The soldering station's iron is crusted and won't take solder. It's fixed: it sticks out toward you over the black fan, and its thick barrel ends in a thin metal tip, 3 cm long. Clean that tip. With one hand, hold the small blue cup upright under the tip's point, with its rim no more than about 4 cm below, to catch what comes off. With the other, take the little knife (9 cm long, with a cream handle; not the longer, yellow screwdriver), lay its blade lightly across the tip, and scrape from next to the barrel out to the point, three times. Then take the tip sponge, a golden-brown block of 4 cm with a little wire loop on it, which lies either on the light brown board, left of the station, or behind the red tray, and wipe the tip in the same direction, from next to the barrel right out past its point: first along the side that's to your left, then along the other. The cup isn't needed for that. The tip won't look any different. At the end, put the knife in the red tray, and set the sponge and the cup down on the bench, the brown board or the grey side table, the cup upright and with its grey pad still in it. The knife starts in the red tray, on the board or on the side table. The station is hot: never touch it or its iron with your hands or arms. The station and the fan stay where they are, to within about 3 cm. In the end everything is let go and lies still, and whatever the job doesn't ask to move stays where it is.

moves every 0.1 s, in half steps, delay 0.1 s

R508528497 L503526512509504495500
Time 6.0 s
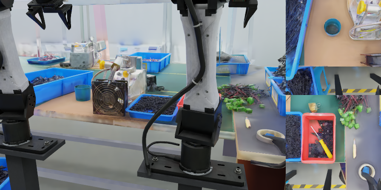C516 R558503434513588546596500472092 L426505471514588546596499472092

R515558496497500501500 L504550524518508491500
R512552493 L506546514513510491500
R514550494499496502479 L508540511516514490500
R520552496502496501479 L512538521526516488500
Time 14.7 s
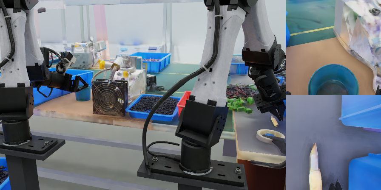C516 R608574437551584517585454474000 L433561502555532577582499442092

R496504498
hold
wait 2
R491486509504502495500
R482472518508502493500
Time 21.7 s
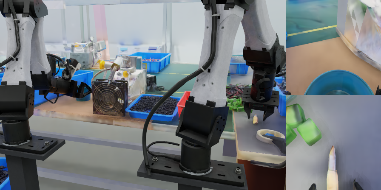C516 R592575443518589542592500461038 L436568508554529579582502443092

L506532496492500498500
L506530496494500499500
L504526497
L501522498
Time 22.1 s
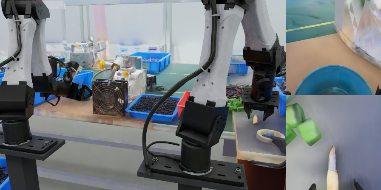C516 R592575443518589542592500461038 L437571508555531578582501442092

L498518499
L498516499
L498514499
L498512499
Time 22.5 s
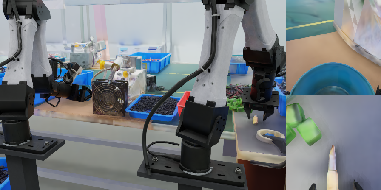C516 R592576443518589542592500461038 L437572508555532578582500442092

L500506500
hold
hold
hold
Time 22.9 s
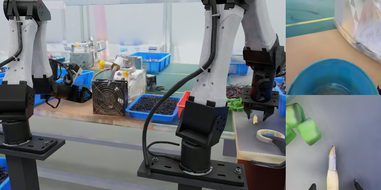C516 R592576443518589542592500461038 L437573508554532578582500443092

R498500499500500500462 L500500500500500500460
R498500499500500500462 L500500500500500500460
R500500500500500500486 L500500500500500500460
R501500498500502500490 L500500500500500500460
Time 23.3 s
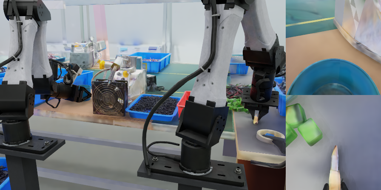C516 R591575443517589543592501461011 L437573508554532578582500443064

R501500498500502500490 L500500500500500500460
R501500498498500499490 L500500500500500500460
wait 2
R501498498 L500498500
R501496498 L500496500
R505466507504498495490
R509438513508496493490 L500498500
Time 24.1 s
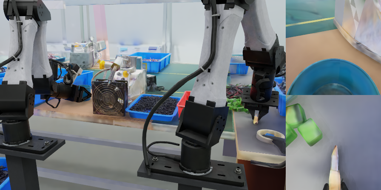C516 R591576443517589542592501461011 L437573508554532578582500443064

R513414520510494489490 L500500500
R495406515512484488490 L500484491501502498490
R470410507512476490490 L500468482499504497490
R450426498510470494490 L501454476
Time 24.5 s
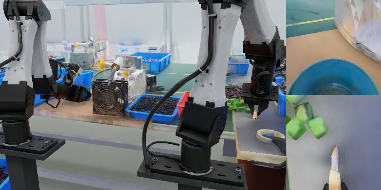C516 R587567441515589542594500466011 L437572507555533577582498443064

R436438495511462496490 L496448449503512499490
R426448488510458498490 L489452428506520501490
R431454491511460496490 L484464423506522501490
R435454497512462495490 L493476414508526502490
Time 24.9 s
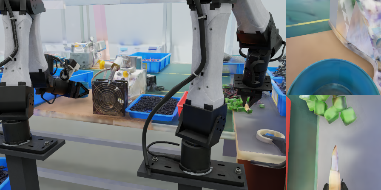C516 R578562438509589544598500480011 L434567500558534574580497440064

R433456496509462495490 L505486404508530502490
R427458493508460497490 L506492396507532499490
R427458495510460498490 L513490395509534500490
R426460497511460496490 L521486394512534499490
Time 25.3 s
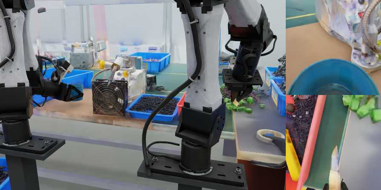C516 R567557435501589545600500497011 L433568486566535567573495431064

R425462499510460498490 L526482397513534500490
R422464500510460498490 L531480400514536498490
R421464502512462499490 L535478401516536499490
R420464503511462501490 L536476404521536499490
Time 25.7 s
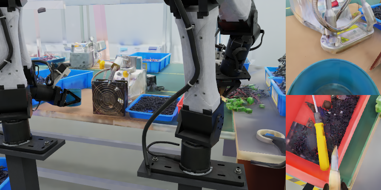C516 R555553434493589546599499517011 L437568471575536556562492422064

R422456509512464499490 L541472407522536500490
R425450517514464498490 L547470409525538499490
R428440525517464497490 L548470412525540499490
R430442526515468496490 L555480415522540500490
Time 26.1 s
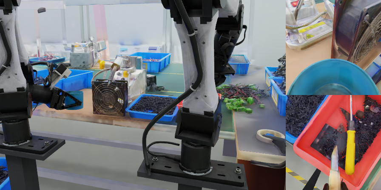C516 R542550435485588544594499535011 L443566456583535542548489413064

R431444527515470496490 L557486423522538500490
R433448523512474497490 L561492425516534499490
R430454524508472497490 L571498432508530497490
R427458527507472499490 L581498448504528495490
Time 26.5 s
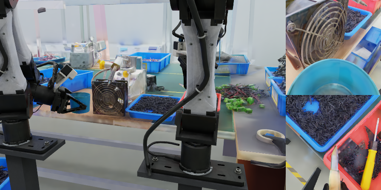C516 R528546437477588542584497554011 L455564446590533527526507404064

R431464527506474501490 L575502456491520496490
R431468522504474500490 L573512469476510495490
R429466523504472500490 L573514487472506498490
R433462523506474501490 L565522494466502501490
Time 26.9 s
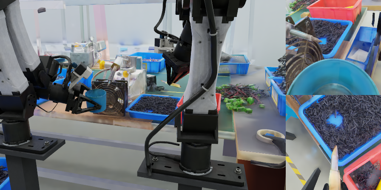C516 R517544439471588537575497566011 L468562444594530517514512402064

R429464523508470502490 L535522497470496503490
R422464522508468502490 L513508506483492503490
R428466520508470502490 L502500505491494500490
R426466519507470504490 L501496503
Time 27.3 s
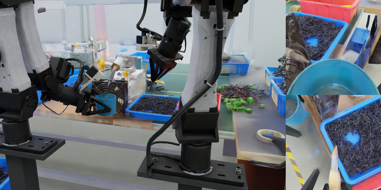C516 R504543441465588532562497578011 L472566444593534514515499401064

R427466518506470505490 L502496501
R427466518506470505490 L502494501
R442468514505476507490 L500496500
R452478512505480507490
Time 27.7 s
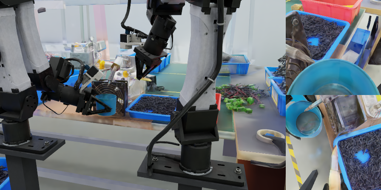C516 R494542443461588526551497586011 L472565444593534515516498401064

R457484510505484504490
R459488511505484504490
R463484516507488504490
R469482518509490504490
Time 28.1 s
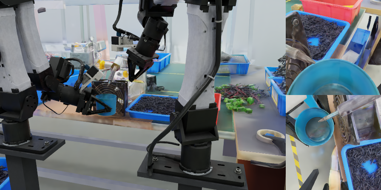C516 R489544442460589521545499589011 L472565444593534515516498401064

R472480520509490504490
R475480519507492504490
R477480520507492504490
R475480519510492503490
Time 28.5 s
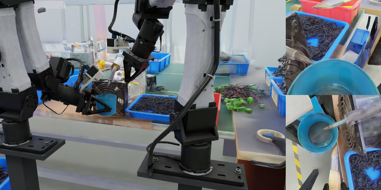C516 R486545443460590519542500591011 L472565444593533514515498401064

R480478519510494503490
R487476518510494503490
R490474520509496504490
R491474518509496504490
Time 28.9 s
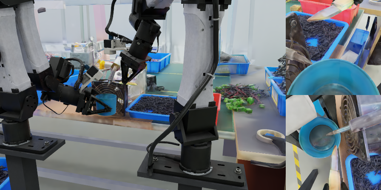C516 R485546443460590519540499591011 L472565443593533514515499401064

R491474518509498504490
R492476516509498504490
R494480513507498504490
R496488507
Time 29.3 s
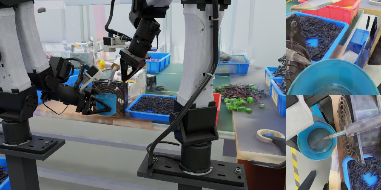C516 R484544445459589521540497592011 L472565443593533514515499401064

R498492504
R497496501
hold
hold
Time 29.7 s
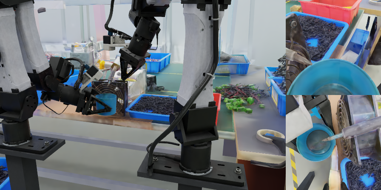C516 R484543445459588522539496592011 L472565443593533514515499401064

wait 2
R494500504
R490502506498502504490
R491502505
R488508503
R485512504497502501490
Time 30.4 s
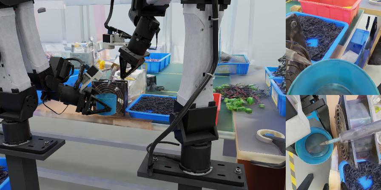C516 R483542446457588523539495592011 L472565443593533514515499401064

R487512505
R488512503497502501490
R488514503
R490514502
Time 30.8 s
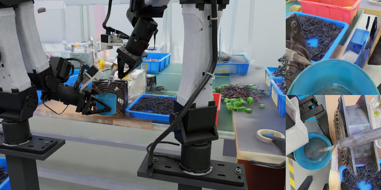C516 R481543448456587524539494592011 L472565443593533514515499401064

R490516502496502500490
R487514505497500501490
R488512503
R493516496
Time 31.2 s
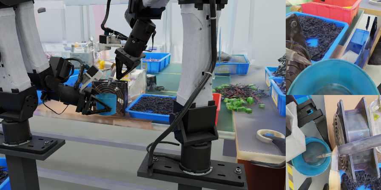C516 R479544449456586524538494592011 L472565443593533514515499401064

R496518494492502498490
R499520493492502498490
R499522493490502497490
R500520491490502497490
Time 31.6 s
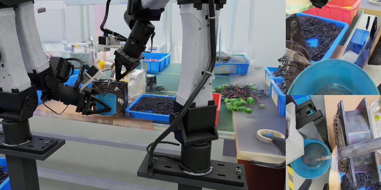C516 R479545449456587524538495592011 L472565443593533514515499401064

R500520491490502497490
R498518490492502498490
R500518491492502498490
R500518491490502497490
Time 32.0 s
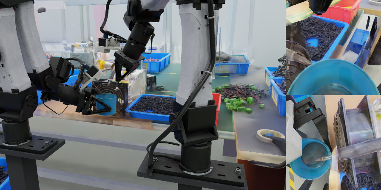C516 R479546449456587523539496592011 L472565443593533514515499401064

R500520491490502497490
R500520491490502497490
R500520491491502496490
R500520491491502496490
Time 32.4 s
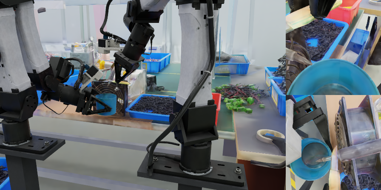C516 R478547449456587521538497592011 L472565443593533514515499401064

R503520490491502496490
R503520490491502496490
R503522490491502496490
R503524490489502495490
R504526491489502495490
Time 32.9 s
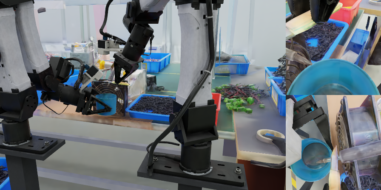C516 R478547449456587520538498593011 L472565443593533514515499401064

R504526491489504495490
R505530489489504495490
R500500500500500500490
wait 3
R510512498495502497490
R520520496489504495490
R510522489487504496490
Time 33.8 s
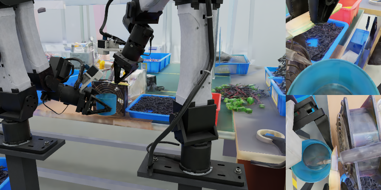C516 R478547449456587520538499593011 L472565443593533514515499401064

R502522483487502496490
R502524474485502495490
R504526469481504493490
R504528464479504492490
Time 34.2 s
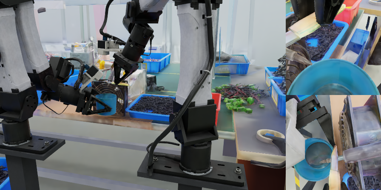C516 R478548447456588516538502593011 L472565443593533514515499401064

R506528465480504490490
R507526468480504490490
R508526470483504489490
R508524470485504490490
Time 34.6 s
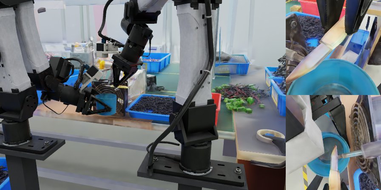C516 R478549442458590509538509592011 L472565443593533514515499401064

R508522470483504489490
R510500476494504495490
R507476486504504500490
R512466512517504502490
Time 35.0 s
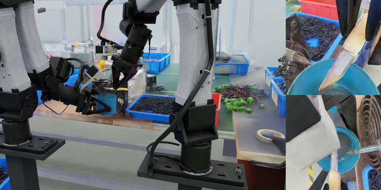C516 R478549440459591506538511592011 L472565443593533514515499401064

R516464535526502506490
R516472545527502504490
R519482543523502502490
R515498532514502498490
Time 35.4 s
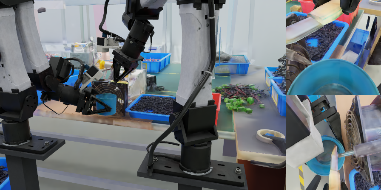C516 R478544446454587518538501592011 L472565443593533514515499401064

R515514525506502496490
R513526511498502495490
R513536502491502491490
R513540495488502492490
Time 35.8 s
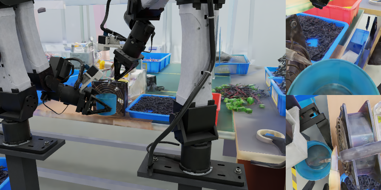C516 R478545449454586520538499592011 L472565443593533514515499401064

R512540495488502492490
R506532487488502492490
R503526481488502492490
R504528473485502490490
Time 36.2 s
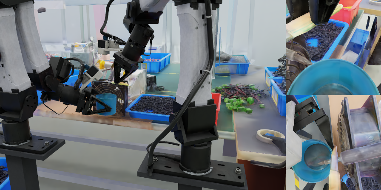C516 R478547449455587518538501592011 L472565443593533514515499401064

R507530468482502491490
R508530466481504489490
R510530467481504489490
R510530467481504489490
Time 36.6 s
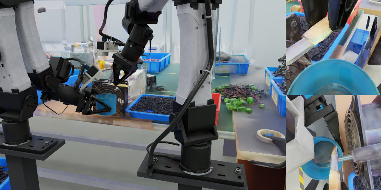C516 R477548444456589512537506593011 L472565443593533514515499401064

R510528471483504489490
R510526469483504489490
R511526468483504489490
R510500476495504493490
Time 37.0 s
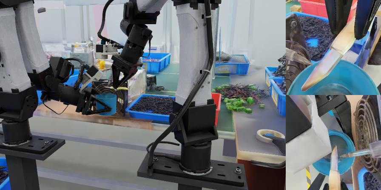C516 R478550441458590507538511592011 L472565443593533514515499401064

R509474482505504498490
R513466509517504502490
R518464531525504503490
R517476542525504503490
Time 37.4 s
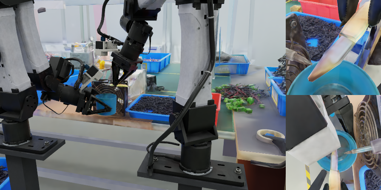C516 R477545442455589513538505592011 L472565443593533514515499401064

R519486543521504502490
R519504534514502498490
R517520524506502496490
R516532508497502492490
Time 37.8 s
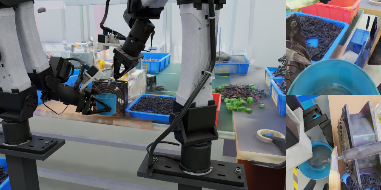C516 R478543449453585523539497592011 L472565443593533514515499401064

R515542496487502489490
R513548491486502488490
R514546489485502490490
R508534484487502491490
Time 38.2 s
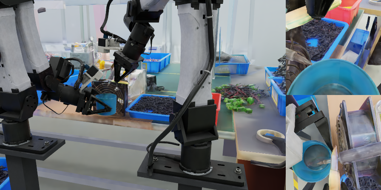C516 R478547449454587519538500592011 L472565443593533514515499401064

R503530479487502491490
R505530471485502490490
R505532467483502489490
R509532464481504489490
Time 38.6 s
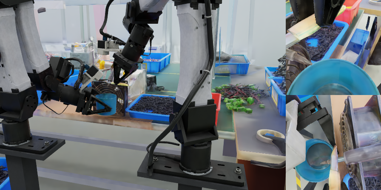C516 R477548447455588516538503593011 L472565443593533514515499401064

R511532463479504488490
R512532466479504488490
R510530469483504489490
R510528471483504489490
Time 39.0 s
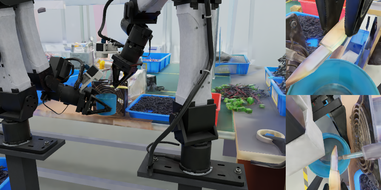C516 R477549443457590509538508592011 L472565443593533514515499401064

R511528468481504489490
R527492468494502490490
R541456471509500495490
R536454482512500497490
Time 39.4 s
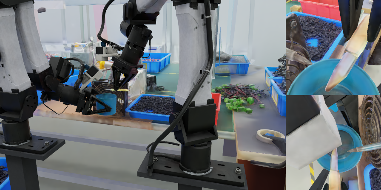C516 R480547438459591506538511592011 L472565443593533514515499401064

R525468490512500499490
R519498494
R519510494498502495490
R519510494498502495490
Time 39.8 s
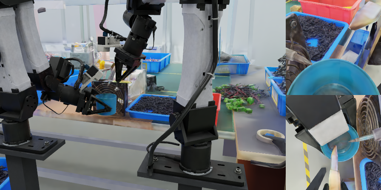C516 R480543438457590510537507593011 L472565443593533514515499401064

R517510493498502495490
R513510491498502495490
R511508492
R508506493
